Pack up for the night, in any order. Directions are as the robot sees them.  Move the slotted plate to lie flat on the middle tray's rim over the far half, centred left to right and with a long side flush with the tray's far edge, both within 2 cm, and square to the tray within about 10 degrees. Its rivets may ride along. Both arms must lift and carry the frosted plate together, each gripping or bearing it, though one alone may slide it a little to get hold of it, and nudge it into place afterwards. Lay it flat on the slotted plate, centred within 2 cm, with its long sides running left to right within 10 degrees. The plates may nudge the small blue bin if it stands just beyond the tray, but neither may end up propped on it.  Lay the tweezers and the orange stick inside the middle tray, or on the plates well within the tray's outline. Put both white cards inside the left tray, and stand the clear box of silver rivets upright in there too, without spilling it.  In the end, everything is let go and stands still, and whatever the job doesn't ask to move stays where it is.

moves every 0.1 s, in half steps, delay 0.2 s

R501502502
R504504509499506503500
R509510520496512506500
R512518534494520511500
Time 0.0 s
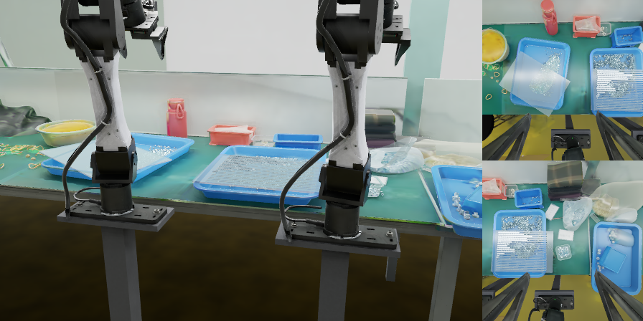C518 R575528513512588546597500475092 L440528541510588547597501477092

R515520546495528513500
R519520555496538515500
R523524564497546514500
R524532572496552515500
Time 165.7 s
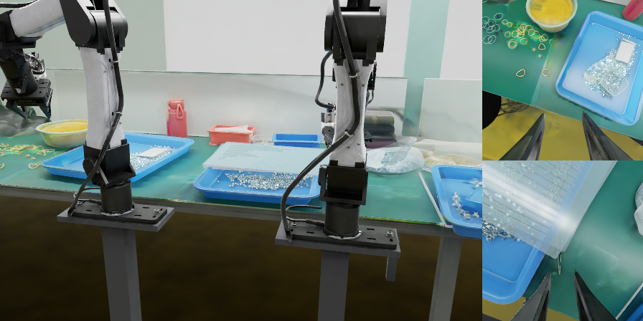C518 R560590514495595530596497528031 L372564535497582558600500506051

R498502496
hold
hold
hold
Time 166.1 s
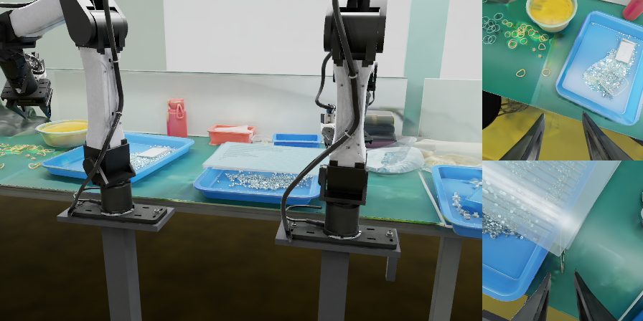C518 R559590513493595529596499529031 L372564535497582558600500506051

hold
R497514493
R496526486
R496542491500502500495
R497542499502504499495
R498540501
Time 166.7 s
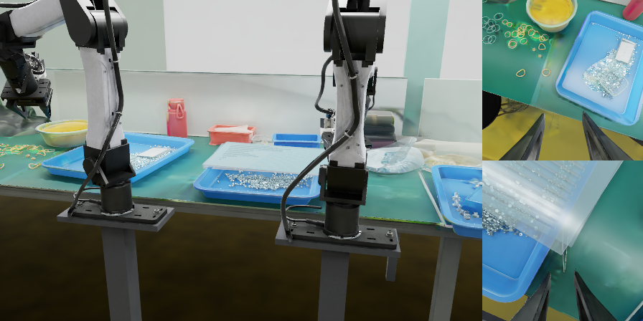C518 R559595512493595530596498529028 L372564535497582558600500506051

R498538501
R496536502494504502500
R496532502
R496528502
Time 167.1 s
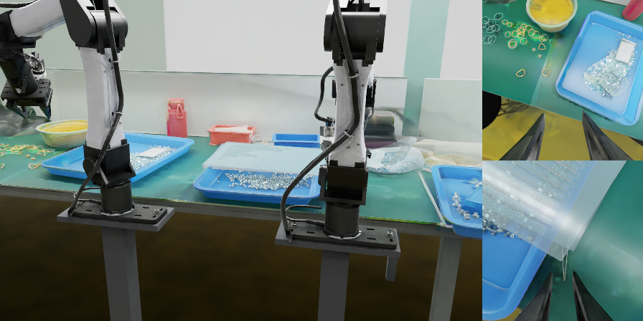C518 R559599512493595531596498528027 L372564535497582558600500506051

R499524507
R500520511
R499520513
R500516515
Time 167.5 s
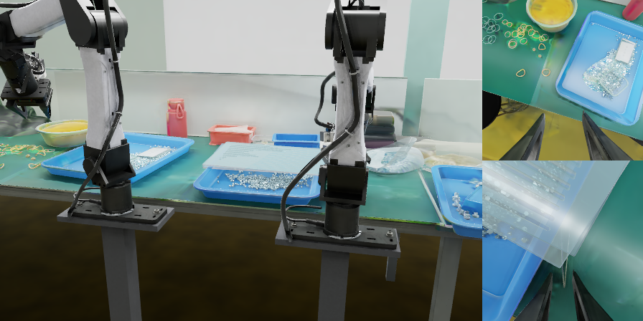C518 R559602512493595530596499528027 L372564535497582558600500506051

R499510513
R501506513
R501502513
R501502513
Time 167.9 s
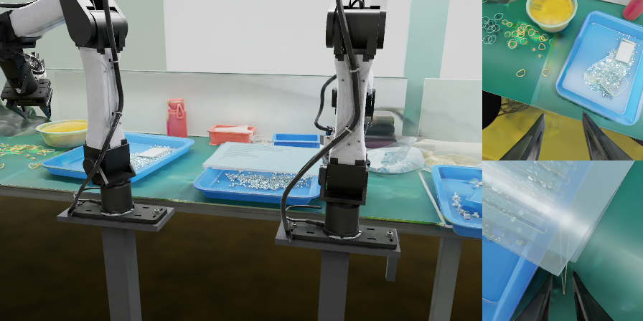C518 R559604512493595529596499527027 L372564535497582558600500506051

R499502513
R499502513
R501500513
R502500510
R501500506
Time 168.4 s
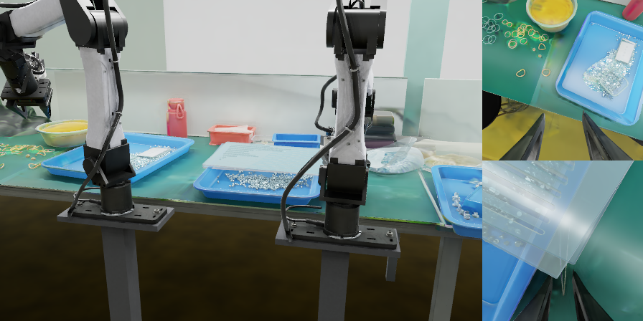C518 R559604513493595529597500526027 L372564535497582558600500506051

hold
hold
hold
hold
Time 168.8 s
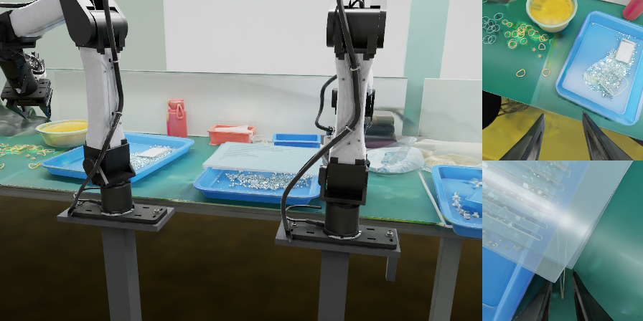C518 R559604514493595529597500526027 L372564535497582558600500506051

hold
R502500499501500497495
R502500499501500497495
R501500497500500500494
R501500497500500500494
R499500498500500500494
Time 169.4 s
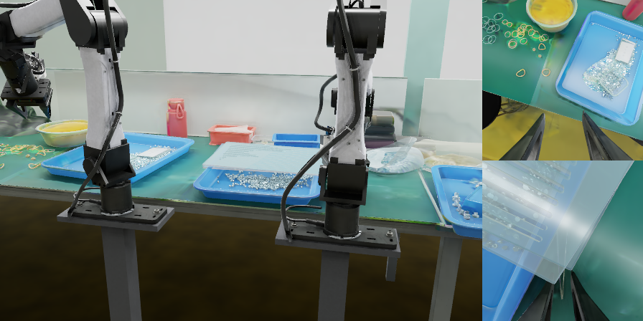C518 R559604514493595529597499526019 L372564535497582558600500506051

R501500497500500500494
R501500497500500500495
R499500498500500500495
R499500498500500500495
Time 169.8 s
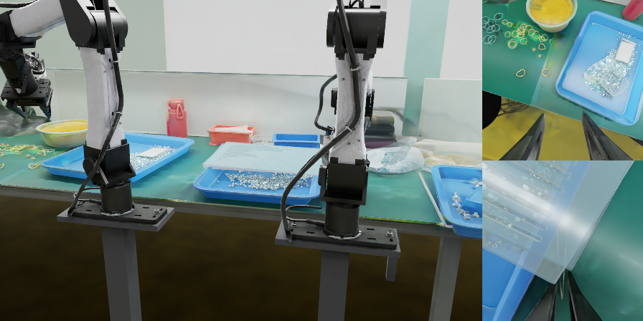C518 R559604514493595529597499526010 L372564535497582558600500506051

R499500498500500500495
hold
hold
hold
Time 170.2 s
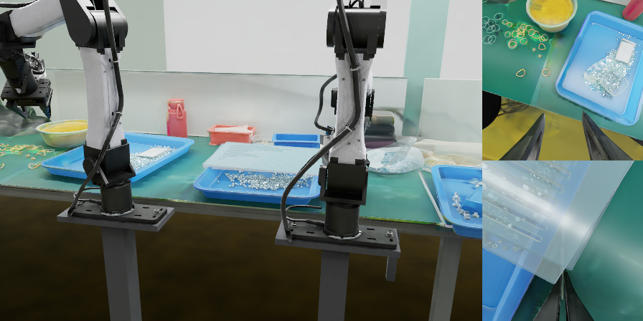C518 R559604514493595529597499526003 L372564535497582558600500506051

hold
R502496488500500500507
R504492479
R512490456
R521490441
R528492429
R528494429503494501500
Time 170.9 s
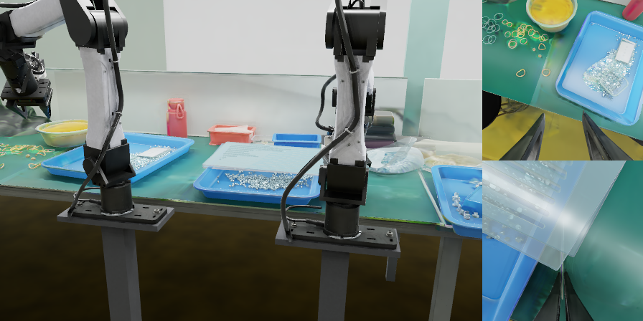C518 R561603508494596528597498524003 L372564535497582558600500506051

R528478444503492501500
R527462460503490503500
R520444487507488501500
R518426512511488500500
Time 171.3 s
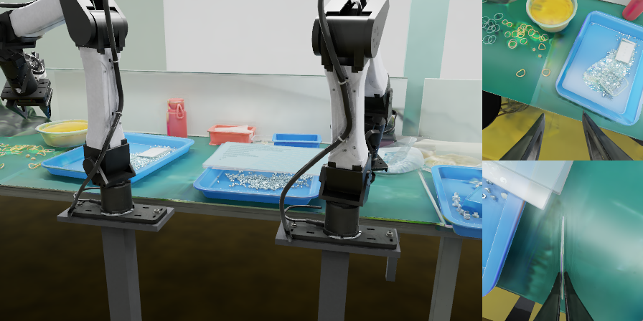C518 R566601496494597525598500522003 L372564535497582558600500506051

R509420516514490498500
R500426504513494499500
R497450503510496498500
R504466514510498498500
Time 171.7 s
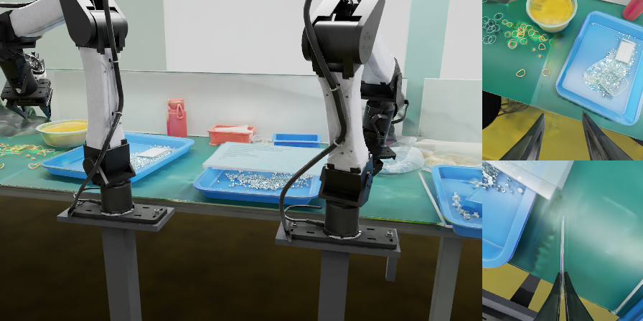C518 R567591493493597525597500526003 L372564535497582558600500506051

R504480514509498501500
R503482512507498501500
R503484512507498501500
R503482512507498501500
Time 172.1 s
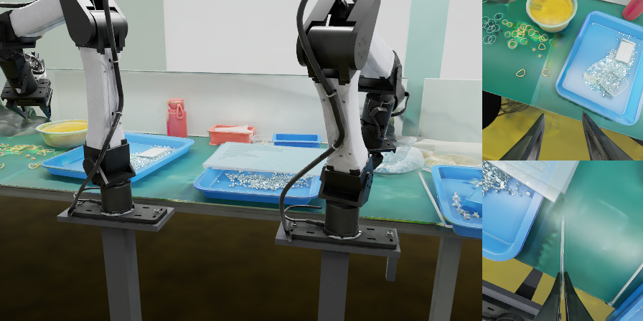C518 R567590493494596526597499526003 L372564535497582558600500506051

R502486510506498499500
R501490506
R500496504
hold
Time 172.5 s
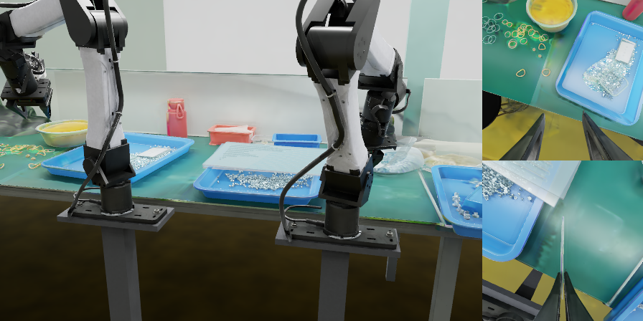C518 R567588495493596529596499527003 L372564535497582558600500506051

hold
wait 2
R494488507500494500500
R486478513500490500500
R458478518500478500500
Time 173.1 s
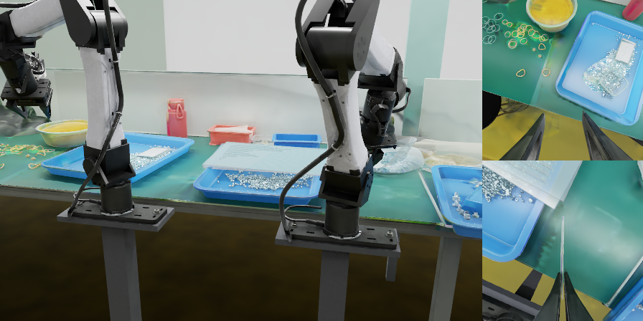C518 R567587495493595529596499527003 L372564535497582558600500506051

R431488521499468503500
R440496513498474501500
R437502511498476501500
R429508513498472501500
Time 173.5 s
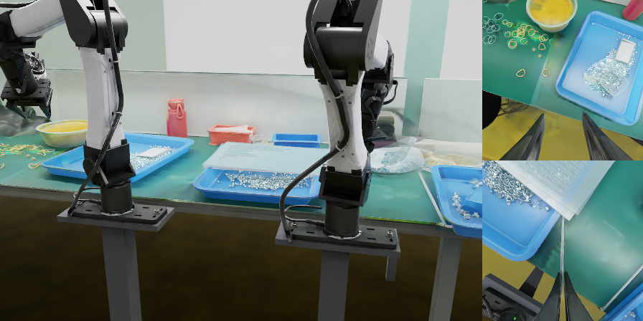C518 R559584498488595528591499542003 L372564535497582558600500506051

R441510510498478501500
R442512512498478501500
R432516514496472500500
R443518509496478500500
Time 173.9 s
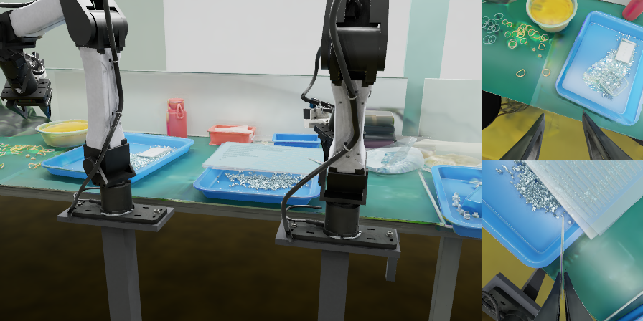C518 R549584501483595527583498556003 L372564535497582558600500506051

R443520509496478500500
R436522514497474499500
R446524510495478498500
R450538504495478498500
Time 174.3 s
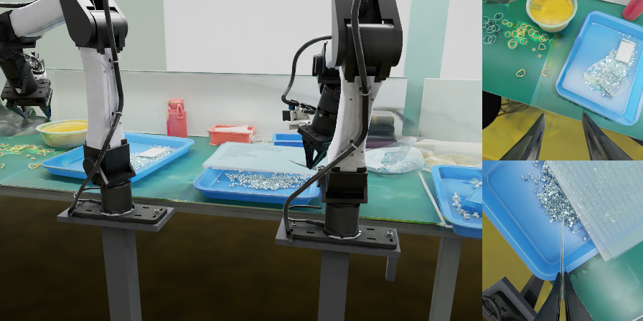C518 R537586503478595523571499571003 L372564535497582558600500506051

R448550500497476497500
R455552491495478498500
R470566476489486496500
R482572473489490496500
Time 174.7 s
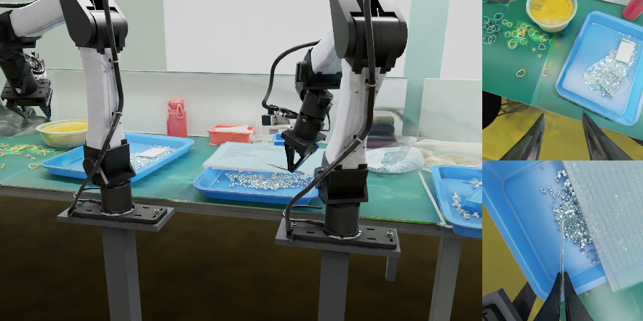C518 R527591507474594522559497581003 L372564535497582558600500506051

R491570473489494496500
R496566471488498497500
R498552479489498496500
R498544486489500496500
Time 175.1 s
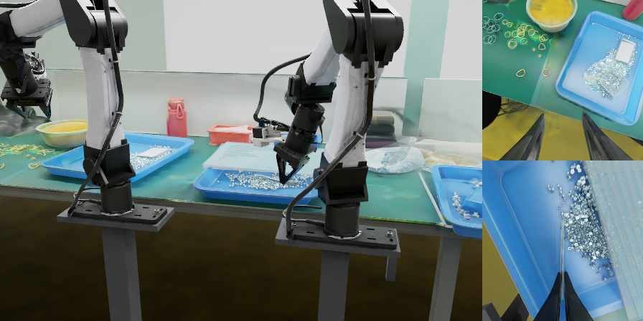C518 R525598507473594521556497583003 L372564535497582558600500506051

R498534486489500496500
R500528485491500495500
R500522485492500497524
R501518487494500496524
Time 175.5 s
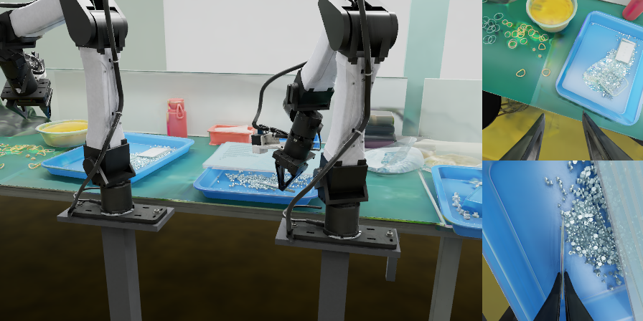C518 R525601507474595519556499583008 L372564535497582558600500506051

R501518487494500496513
R501518487494500496500
R501518487494500496500
R501516487494500496500
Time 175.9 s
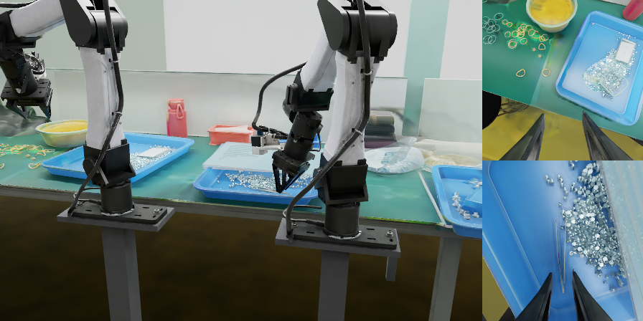C518 R525601507474595519556499583026 L372564535497582558600500506051

R500496496
R501476506
R502448510
R502422519
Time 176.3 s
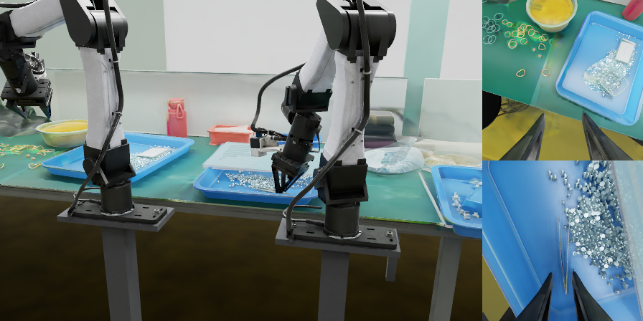C518 R525601505475596514555502583026 L372564535497582558600500506051

R509404507509502501500
R518390501512502502500
R528404484513500501500
R537422475513500501500
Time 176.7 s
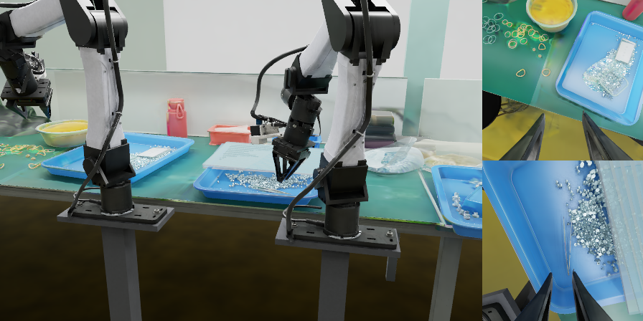C518 R526589503476596511556504583026 L372564535497582558600500506051

R527452482510498502500
R513470499510498502500
R501482508507498501500
R501486506505498502500
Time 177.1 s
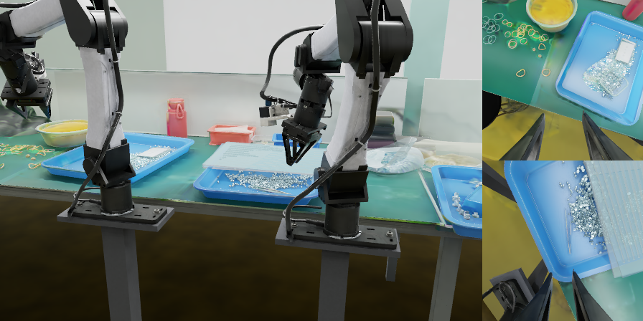C518 R530581499476596515556501583026 L372564535497582558600500506051

R501486506505498502500
R501486506
R500486504
R499490503
